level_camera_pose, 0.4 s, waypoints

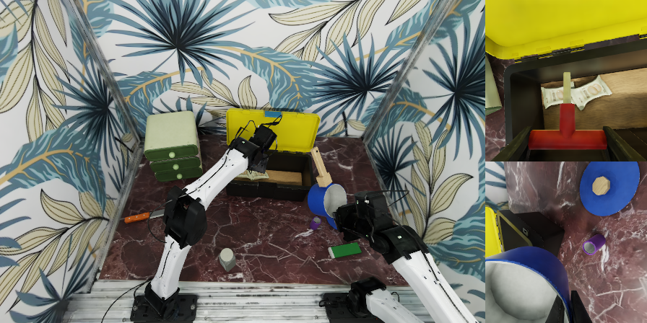R 311 718 337, -16 77 62, 20 64 -74, 5. L 35 719 557, -1 84 55, 97 15 -21, 67. Camera 904, 1 79 61, 100 -1 0
R578680334484577562520564426005 L509680389499584555597515479067

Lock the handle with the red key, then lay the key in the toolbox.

R578680334484577562520564426000 L502681393489586550599515496027
